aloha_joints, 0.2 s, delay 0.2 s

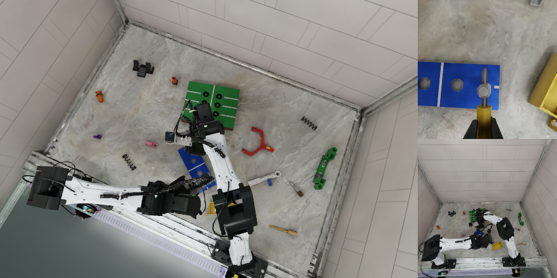R joints 38 123 98 -57 -29 -71, 301 33 87, -19 45 -87, -93 -37 1, 32. L joints -73 98 65 -30 -22 -32, 171 -63 106, 48 -31 -82, -59 -81 -4, 11. Camera 128 -128 1012, 24 10 -97, 40 -92 0
[-1.276, 1.711, 1.135, -0.518, -0.382, -0.562, 0.12, 0.667, 2.140, 1.719, -0.988, -0.501, -1.242, 0.33]

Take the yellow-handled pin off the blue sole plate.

[-1.273, 1.716, 1.138, -0.525, -0.379, -0.560, 0.00, 0.667, 2.149, 1.714, -0.969, -0.491, -1.223, 0.32]
